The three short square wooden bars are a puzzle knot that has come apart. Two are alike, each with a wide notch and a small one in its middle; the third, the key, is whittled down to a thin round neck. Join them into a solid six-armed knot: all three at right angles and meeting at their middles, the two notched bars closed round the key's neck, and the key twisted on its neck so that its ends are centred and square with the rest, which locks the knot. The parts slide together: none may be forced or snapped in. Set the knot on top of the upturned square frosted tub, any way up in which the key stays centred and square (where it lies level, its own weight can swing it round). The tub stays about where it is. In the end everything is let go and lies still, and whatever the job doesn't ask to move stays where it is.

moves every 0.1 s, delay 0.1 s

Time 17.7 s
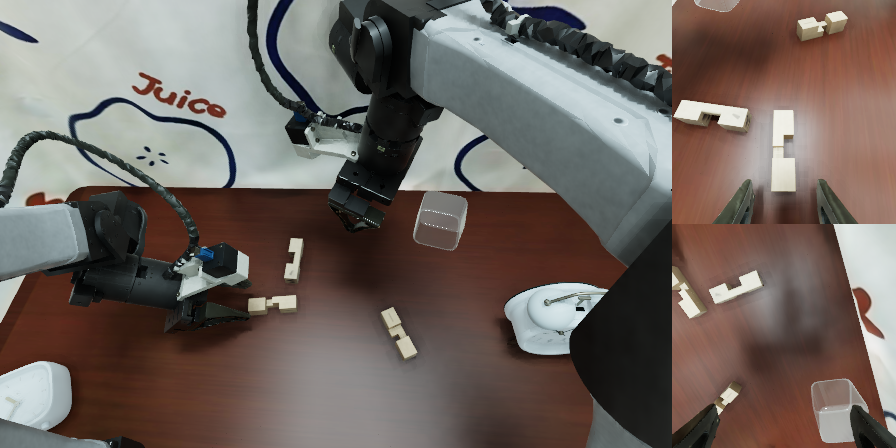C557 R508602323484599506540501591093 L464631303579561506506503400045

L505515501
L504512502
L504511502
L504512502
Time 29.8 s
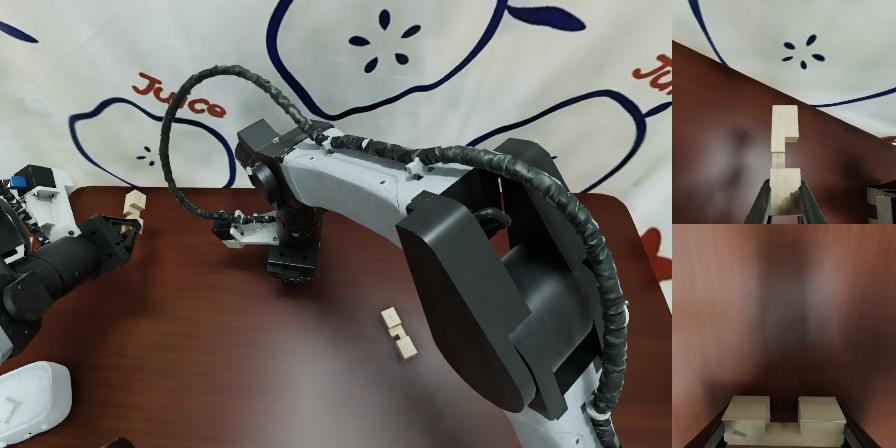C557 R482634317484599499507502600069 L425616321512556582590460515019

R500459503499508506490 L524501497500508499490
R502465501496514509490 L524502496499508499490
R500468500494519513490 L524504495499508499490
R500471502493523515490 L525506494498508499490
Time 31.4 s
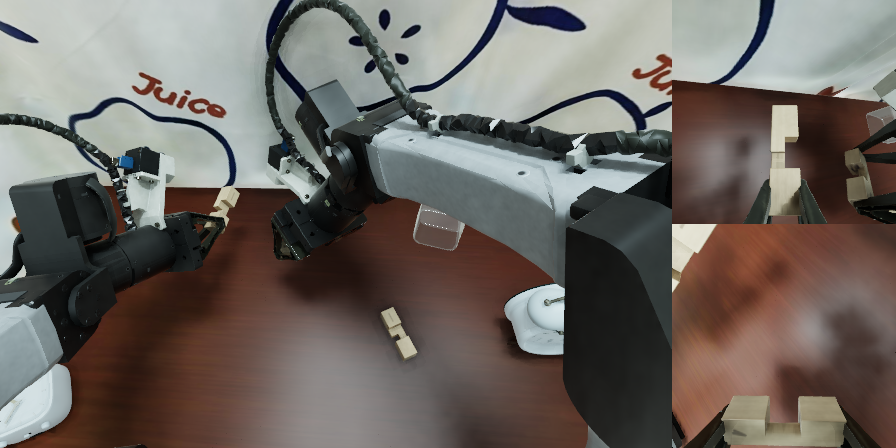C557 R484618316449586501567538564069 L454614321541555573589460480019

R493470511496524519490 L520507497498506500490
R494470512496525519490 L520507498498506500490
R494470511496525519490 L520504499499506500490
R494468512496525520490 L513503501499504500490
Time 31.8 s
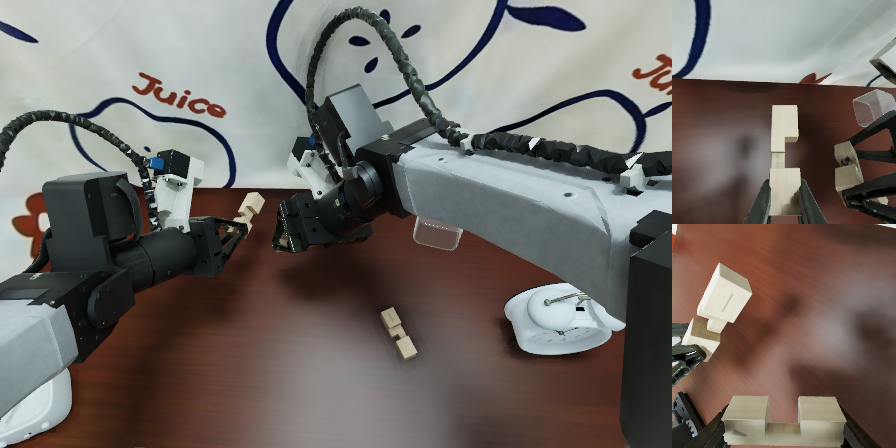C557 R484614316440579509575553540069 L463616319549556567587459471019

R494468513497525520490 L506501503
R495468514497525519490 L501500504
R496468514497525519490 L499500503
R496467515498525519490 L499501503
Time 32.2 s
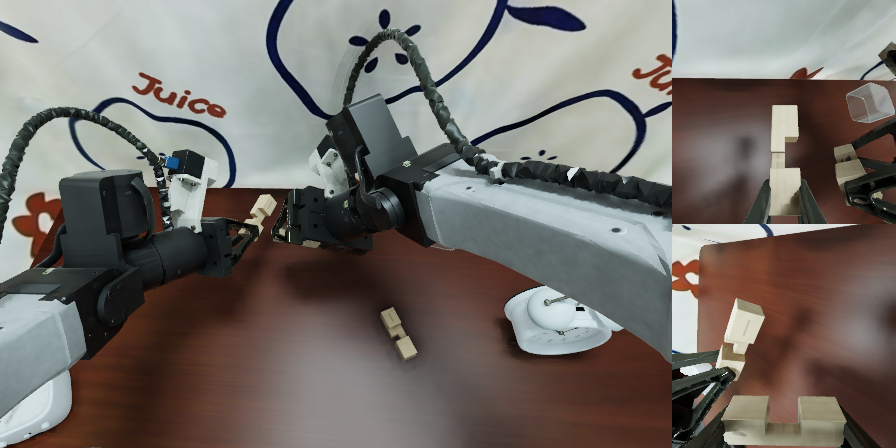C557 R484611316434572518575564516069 L466616319551557565585459468019

R498468515498525518490 L498501503
R498469517498526517490 L498501503
R497470518499526517490 L498501503
R493474517500523515490 L498500503
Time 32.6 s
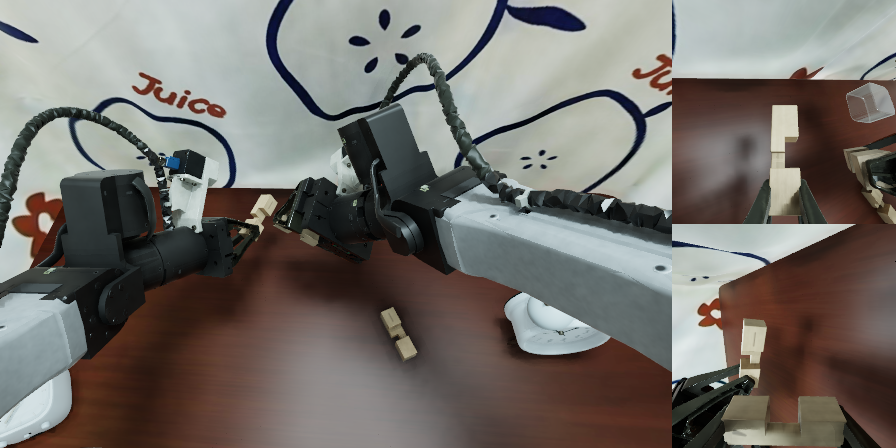C557 R485608317431567528568573496069 L466616319551557565585459468019

R490476516501519513490 L498500502
R486480518503513510490
R485484518505508508490
R485489518506505505490
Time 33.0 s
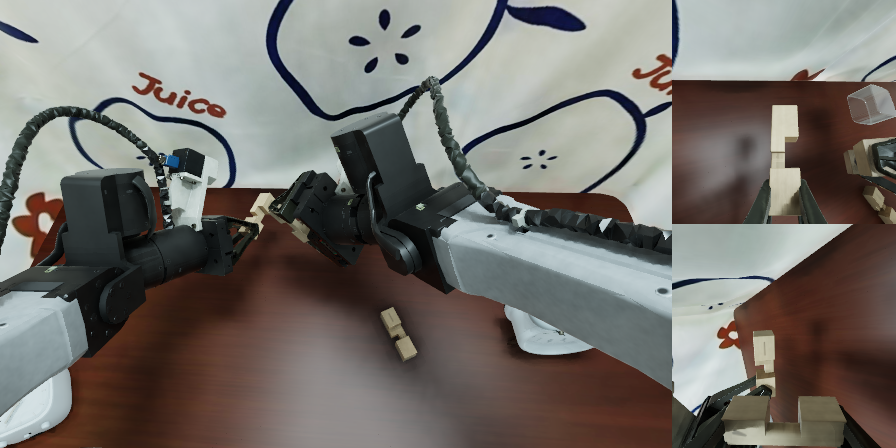C557 R482606319431562538558578479069 L466616320551556565586459469019

R485494517505503504490
R486494517505502503490
R488489516506502504490
R488486516507502504490
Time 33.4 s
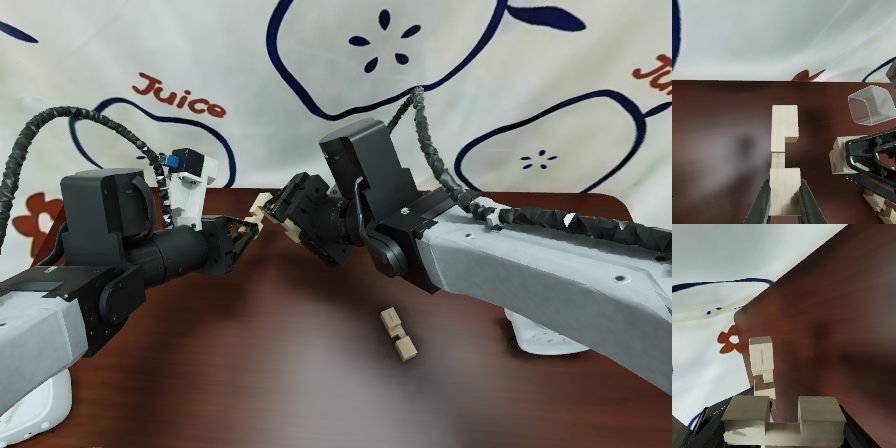C557 R480608320431562538557578477069 L466616320550556565586459469019

R487487516507502504490
R486489516507501503490
R487490516507501503490
R489489514507501503490
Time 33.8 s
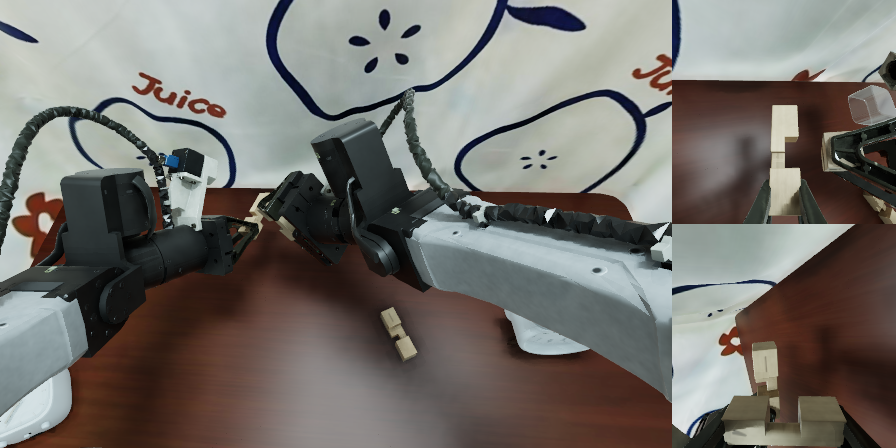C557 R478609321431561539557579477069 L466616320550556565586459469019

R491487513507501503490
R492485513506501503490
R493485513506501503490
R493486512506501503490
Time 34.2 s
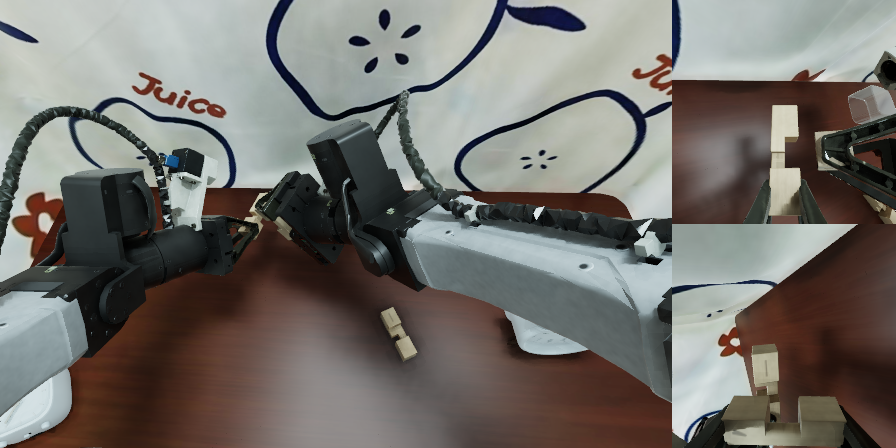C557 R477609322431561539557579478069 L466616320550556565586459469019

R494488511505501503490
R495490509505501503490
R496492507504501502490
R498495504
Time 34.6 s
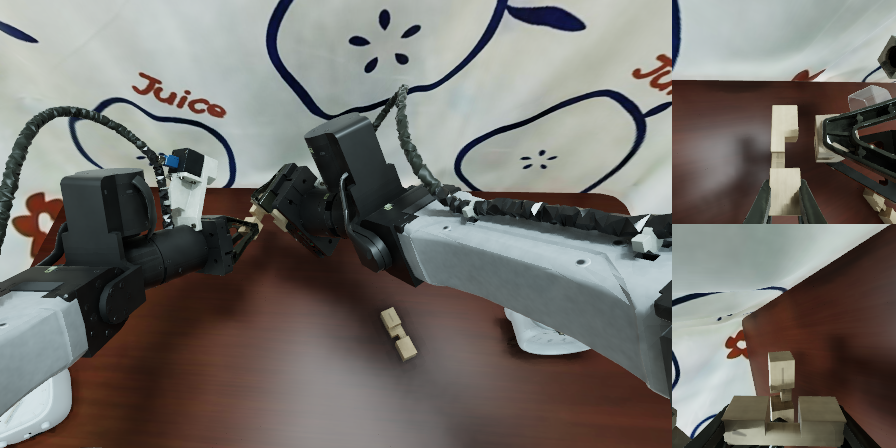C557 R476607324430558542555581480069 L466616320550556565586459469019

R499498502
hold
hold
hold
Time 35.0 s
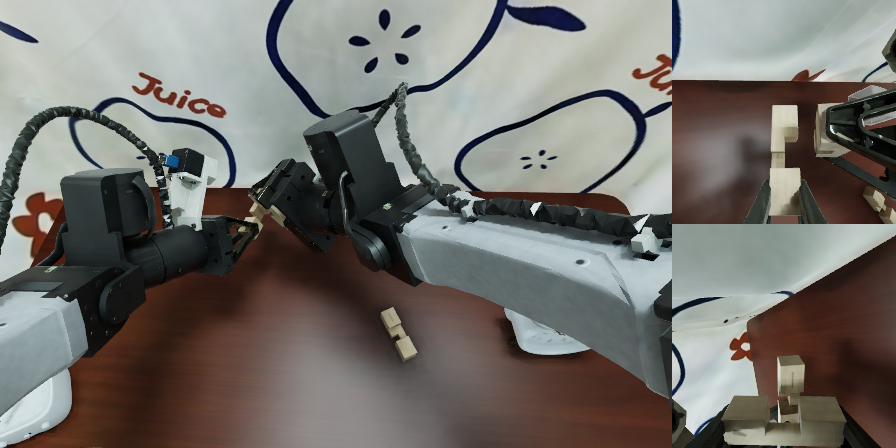C557 R475606325430556544554582481069 L466616320550556565586459469019

hold
R499503499
R497504500
R496505501499499501490
R495505501
R495504502
R494502502
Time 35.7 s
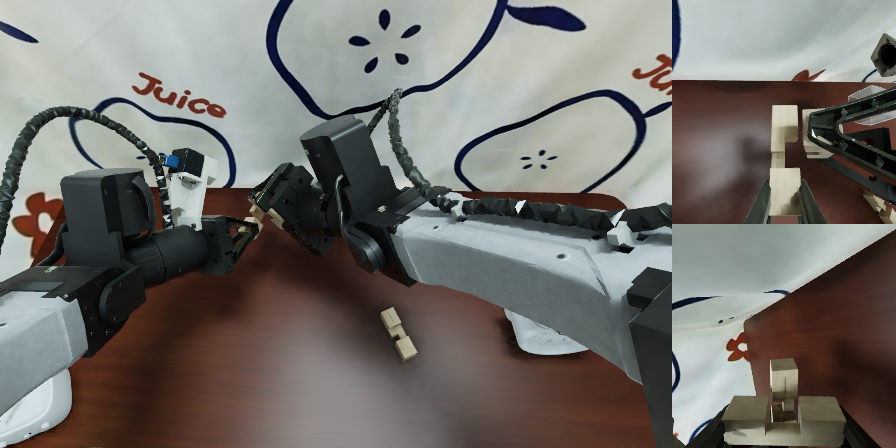C557 R474608325430557543555581481069 L466616320550556565586459469019

R495500501
R496498501
R498498500
R499498500
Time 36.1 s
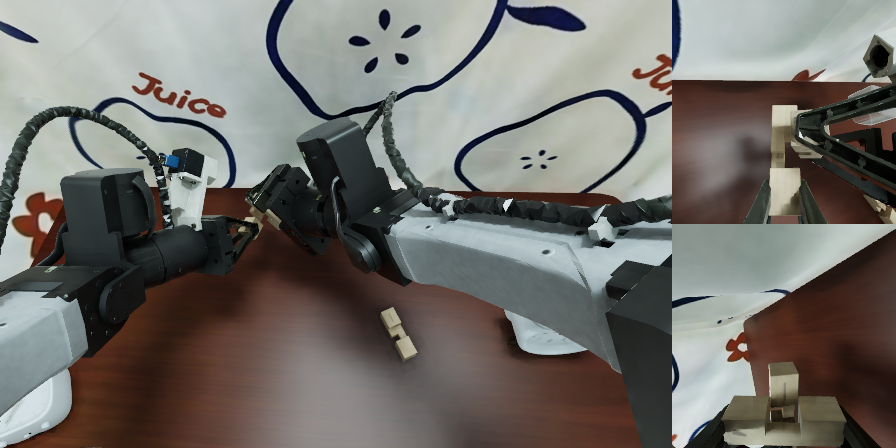C557 R473609325430557543554582481069 L466616320550557565586459469019

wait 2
R499501499499499502490
R499503500
R500505499
R501507498
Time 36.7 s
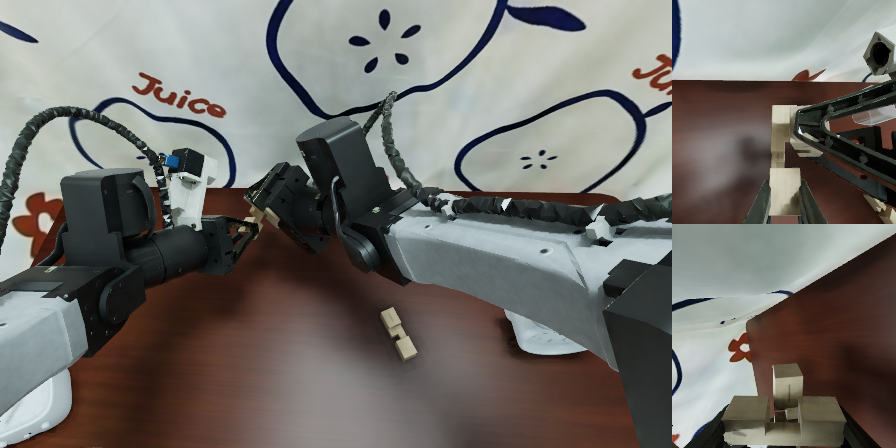C557 R473608326429556543553583481069 L466616320550557565586459469019

R503509498
R504511497
R503511497499499503490 L502500499
R503511497500499505490 L502500499
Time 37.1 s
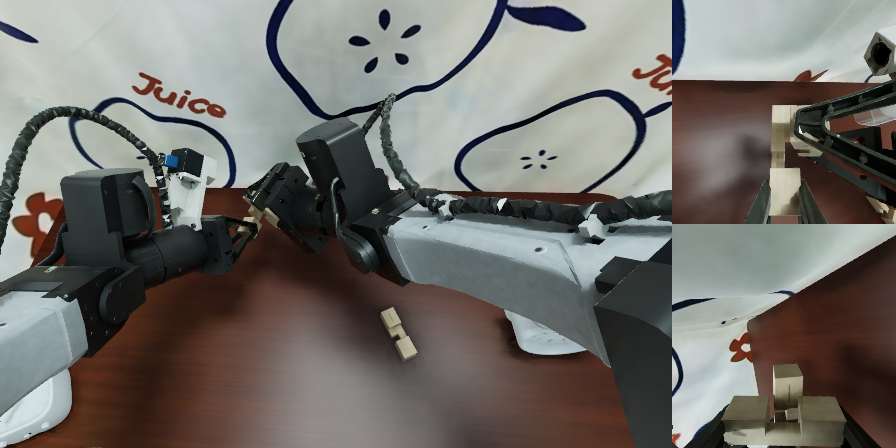C557 R472609326428555544552583482069 L465616320549557566587460470019

R503511497500500508490 L502500499
R502510497501500509490 L502499499
R501510497501500510490 L503499499
R500507498502499511490 L502499500
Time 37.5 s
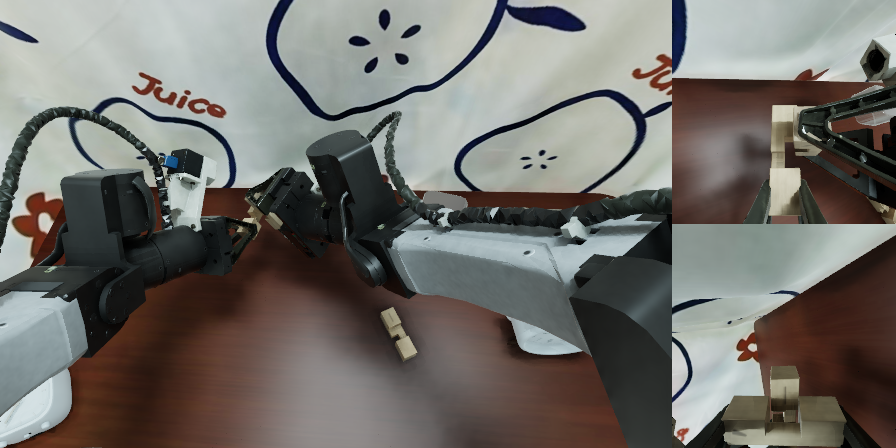C557 R472610326425548545546587484069 L465616320550557565586459470019

R499504498501499508490
R498502498500499505490 L499499502
R496502498499499503490 L499499502
R497503500 L499500501
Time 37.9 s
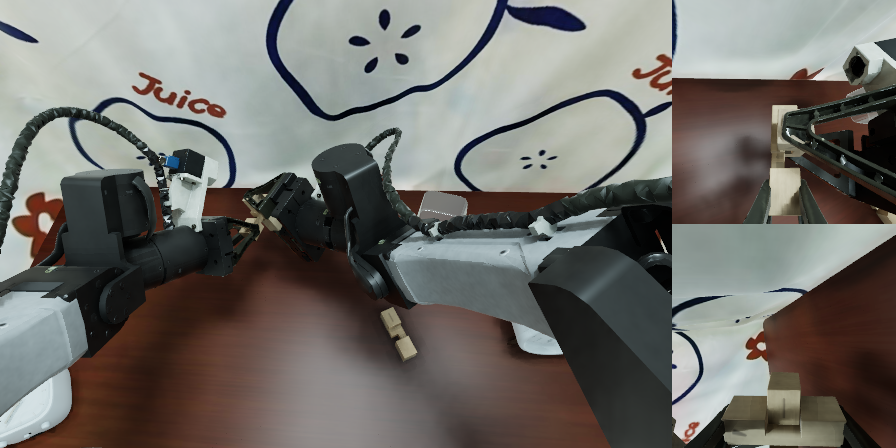C557 R471611326422542546540591485069 L466616320551556565585458469019

R496504500
R495503501
R496503502
R497502503
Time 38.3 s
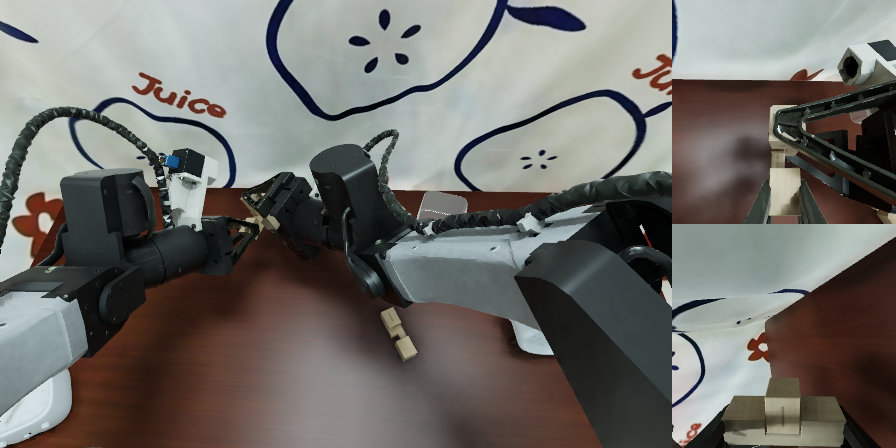C557 R470611327421541546538591485069 L466616320551556565585459469019

R499502503
R500502504
R500502503
R501502502 L501501498
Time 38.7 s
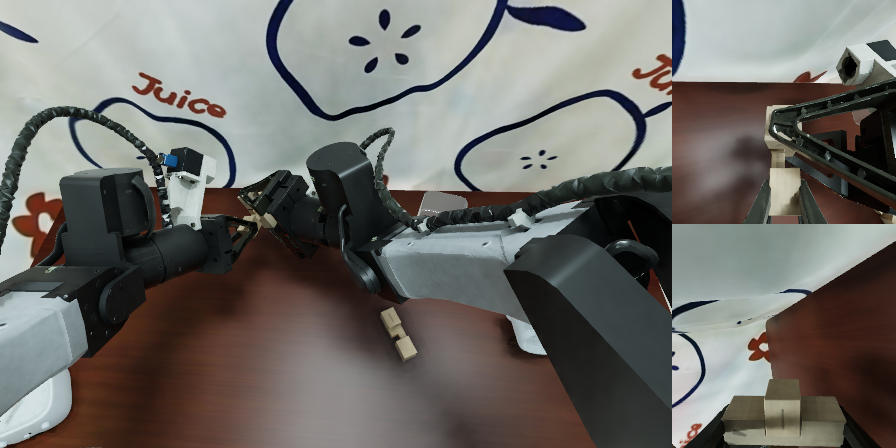C557 R469611328420540545538591485069 L465616320550556566586460470019

R502502502 L502501498
R502502502 L502501498
R503502502 L502501498
R502502502 L502501498
R502502502 L502501498
R501502501 L502501498
R501502500 L502501498
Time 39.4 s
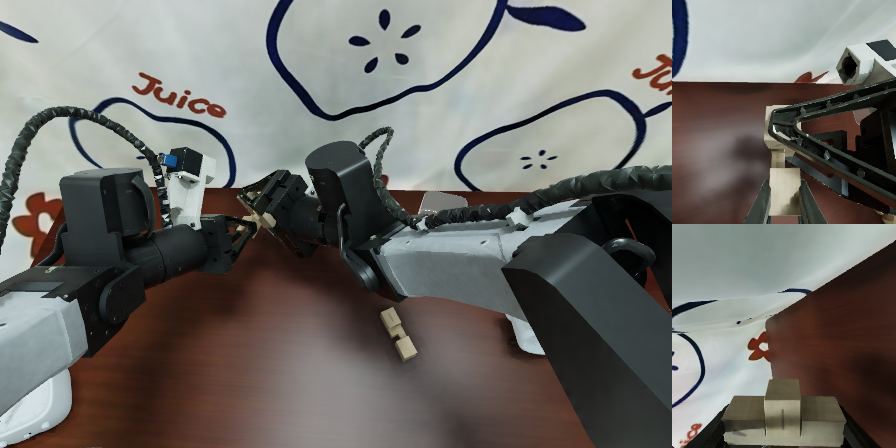C557 R469611328420541545538591485069 L465616320549557566587460470019

L502500498
L502500498
L502500499
L502499499
L502499499
L502499499
L502499499
L502499499
L502499499
L502499499
L502499499
L502499499
L502499499
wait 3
R500500500501500500522
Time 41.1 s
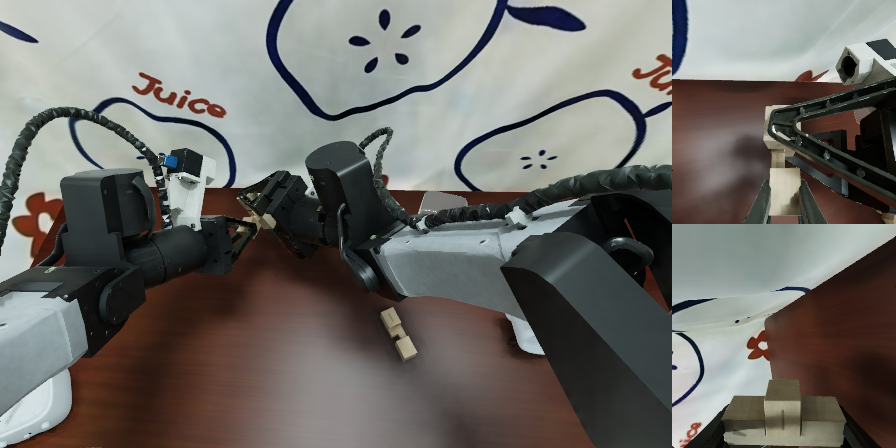C557 R469612327420541544538591485069 L465616320549557566587460470019

R500500500501500500522
R500500500501500500520
L492501506502496503490
L487501509503494505490
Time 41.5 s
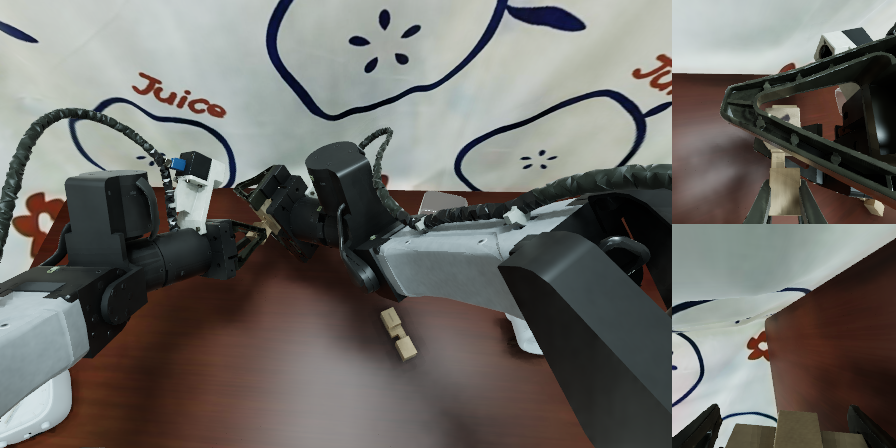C557 R469612328420541544538591485090 L469616318556555561582455465019

L487501509503493505490
R505498496 L486501506503497505490
R510496492 L486501503502501505490
R515493489 L486501500502505504490
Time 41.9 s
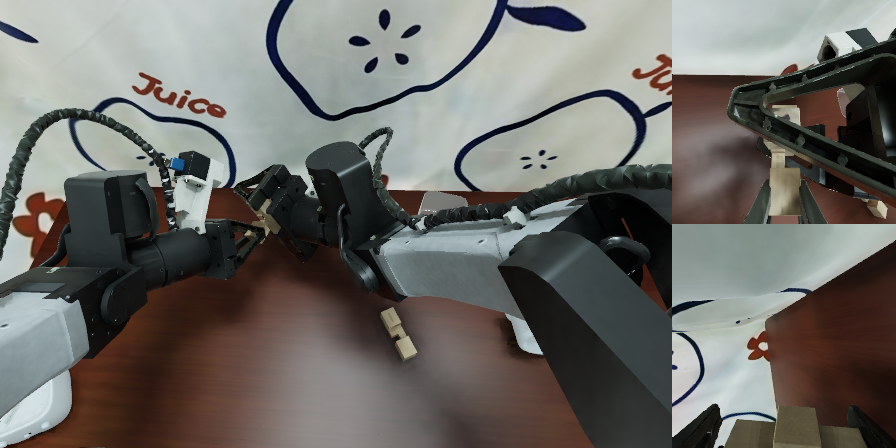C557 R469612327420541544539591485090 L468616318555556562583456466019

R516486488500499501500 L489501496501508503490
R516479488501498501500 L492499496502511502490
R516480487 L493497497502512501490
R518489480497492494500 L495498495501513501490
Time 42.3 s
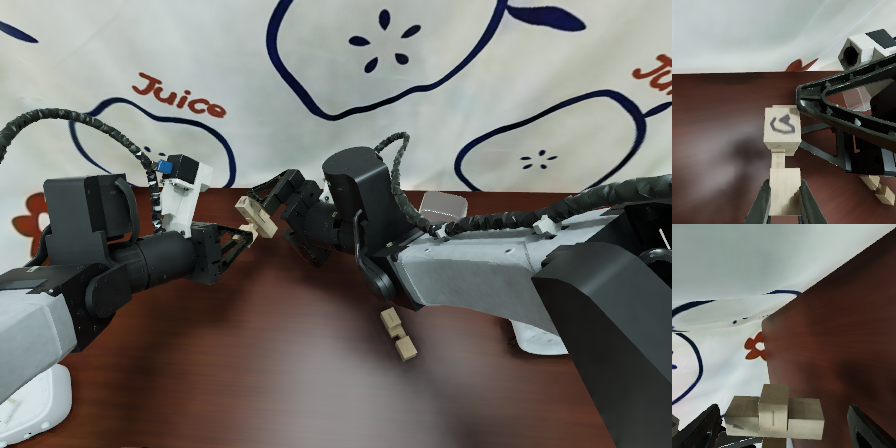C557 R474612326421542546539591485090 L464617317557556560582458461019

R520496476494487488500 L496499494500513501490
R523501472492483483500 L496500492500513501490
R523502471491481481500 L495500492500513500490
R523502468491479480460 L495500491500514500490
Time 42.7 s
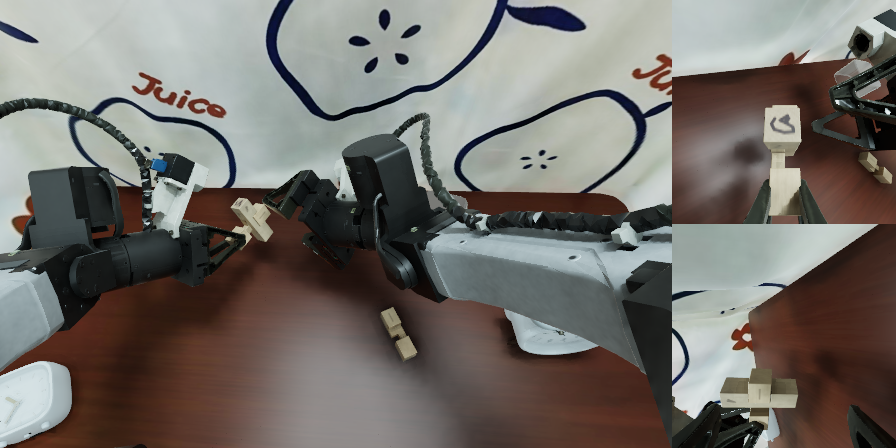C557 R481611322423552538551585485090 L462616316563556554578459452019

R524504465490479480460 L496500491500514500490
R526505463489479479473 L496500490500514500490
R527505461488479479494 L497500489499514499490
R528503461488479479500 L496500489499513499490
